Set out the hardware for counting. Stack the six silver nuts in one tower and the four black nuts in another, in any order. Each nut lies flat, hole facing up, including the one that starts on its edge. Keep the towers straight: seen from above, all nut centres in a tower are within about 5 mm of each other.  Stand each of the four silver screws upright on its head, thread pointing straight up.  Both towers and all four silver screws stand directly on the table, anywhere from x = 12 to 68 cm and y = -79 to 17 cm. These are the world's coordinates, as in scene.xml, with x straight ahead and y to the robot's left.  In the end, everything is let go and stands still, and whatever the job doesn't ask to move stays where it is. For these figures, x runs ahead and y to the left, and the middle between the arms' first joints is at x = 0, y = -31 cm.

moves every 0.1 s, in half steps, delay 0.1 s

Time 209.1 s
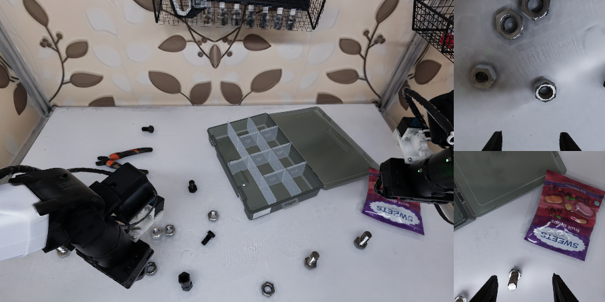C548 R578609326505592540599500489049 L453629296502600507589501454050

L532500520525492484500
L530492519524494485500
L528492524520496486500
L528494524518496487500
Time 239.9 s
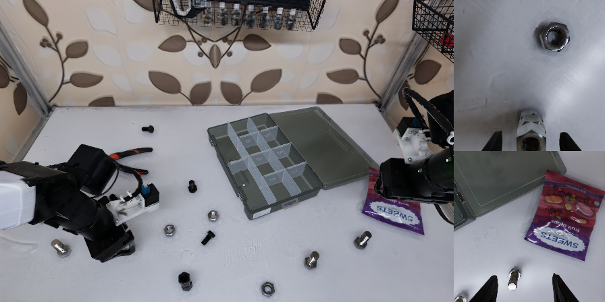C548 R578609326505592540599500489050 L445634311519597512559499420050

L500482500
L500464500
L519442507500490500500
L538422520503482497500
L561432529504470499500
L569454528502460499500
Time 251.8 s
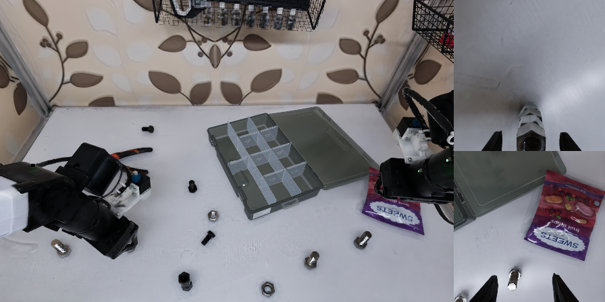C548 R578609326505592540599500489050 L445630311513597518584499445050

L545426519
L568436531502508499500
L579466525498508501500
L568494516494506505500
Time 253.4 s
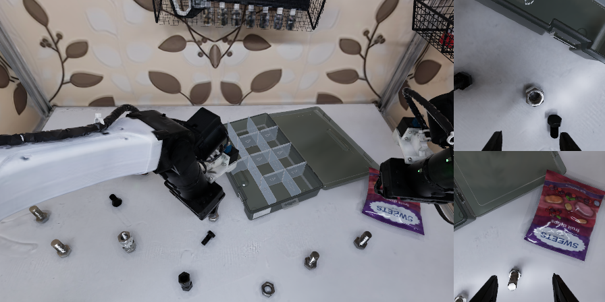C548 R578609326505592540599500489050 L486626327517598515573498431050

L513514510
L515514511
L515512511
L512506511
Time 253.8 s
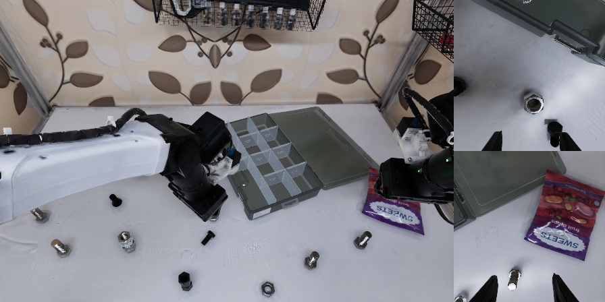C548 R578609326505592540599500489050 L487629328516598514573498431050

L509508508
L508510509
L506514508
L504514505
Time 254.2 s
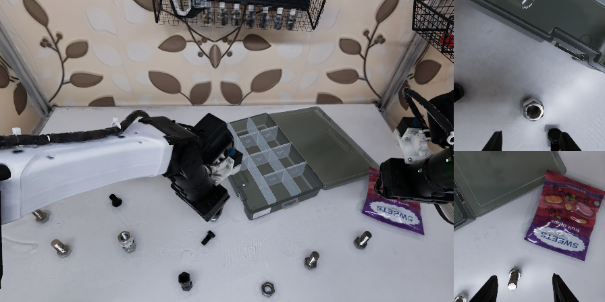C548 R578609326505592540599500489050 L488630329517597515573498431050

L501510502
L500508500
L499508498
L499508498
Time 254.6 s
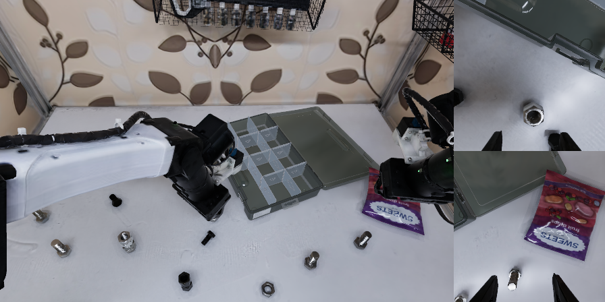C548 R578609326505592540599500489050 L488631329518597515573498431050

L499508498
L497508497
L499508496
L497508497
L497508497
L497508497
L497508497
L497508497
L500508497
L500506497
hold
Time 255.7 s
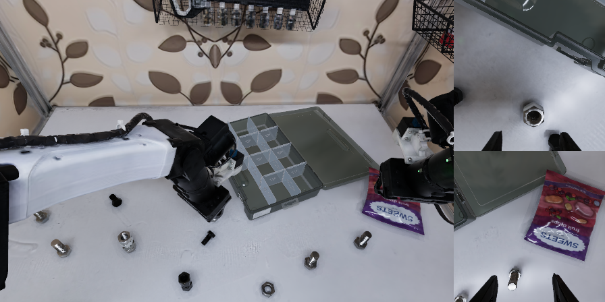C548 R578609326505592540599500489050 L488631329516597516573499432050

hold
hold
L503512500
L506524500500496500500
L506522500
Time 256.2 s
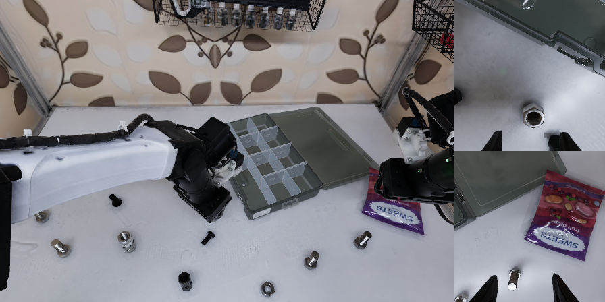C548 R578609326505592540599500489050 L488632329516597516573499432050

L506524500
L505520503
L505518503
L504520502
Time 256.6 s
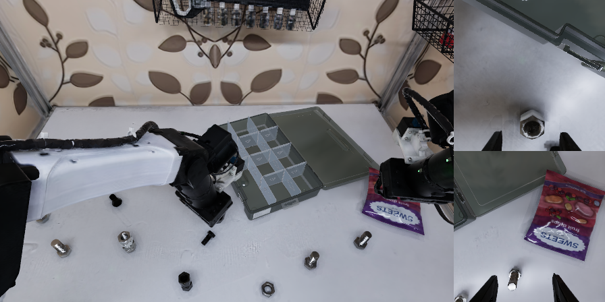C548 R578609326505592540599500489050 L489636329515598516574499433050

L504518502
L504516502
L503516503
L503514503
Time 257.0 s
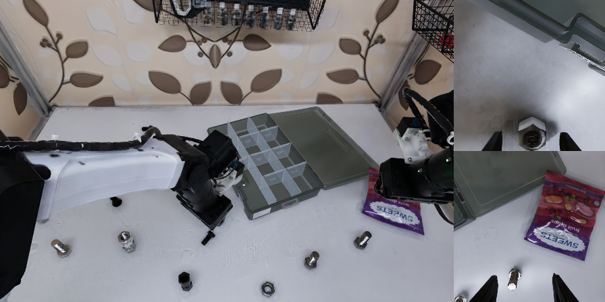C548 R578609326505592540599500489050 L489639328515598516574499433050

L503508503
L503504503
hold
hold
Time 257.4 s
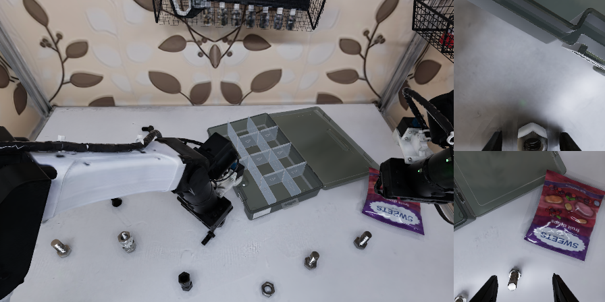C548 R578609326505592540599500489050 L489641329515598516574499433050

hold
hold
L500500500498500501460
L500500500498500501460
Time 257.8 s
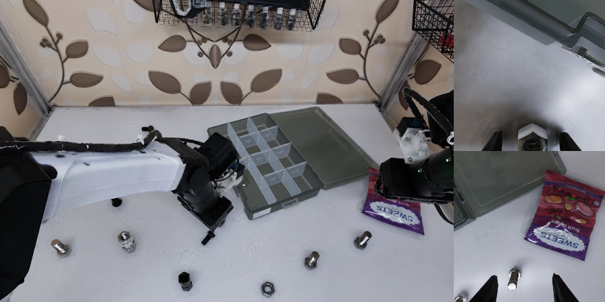C548 R578609326505592540599500489050 L489641329515597516574499433041

L500498500500500500480
L502498499500500500489
L503498497499500498489
L503498497499500498489
L503482497
L503464497
L489432493
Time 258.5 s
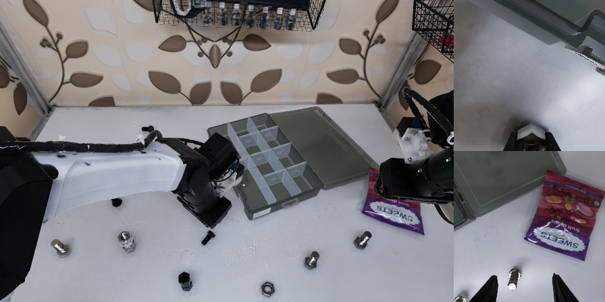C548 R578609326505592540599500489050 L489641329514598516575500433023

L477400488499498498490
L456392482502496496490
L442392478505494493490
L428410474505492493490
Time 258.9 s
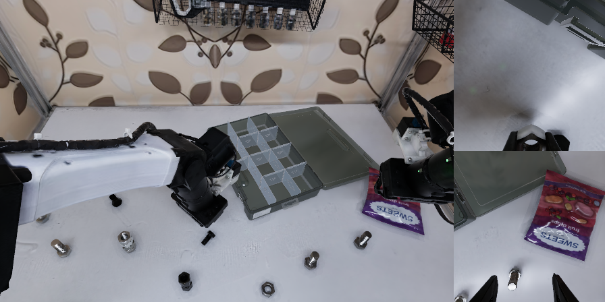C548 R578609326505592540599500489050 L486633326513598515575500434023

L415440465500492497490
L414456460499494498490
L418460462500496497490
L419454464503496497490
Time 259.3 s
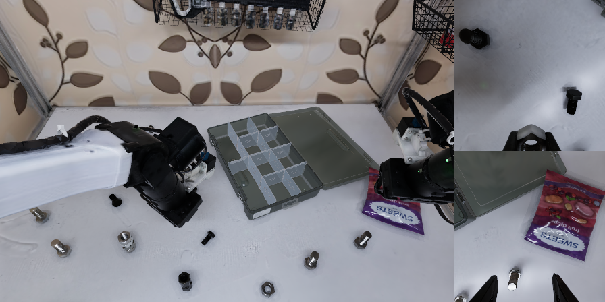C548 R578609326505592540599500489050 L473626321512598516579500439023

L421452465505496496490
L423456465502496496490
L426462466502496496490
L432470466
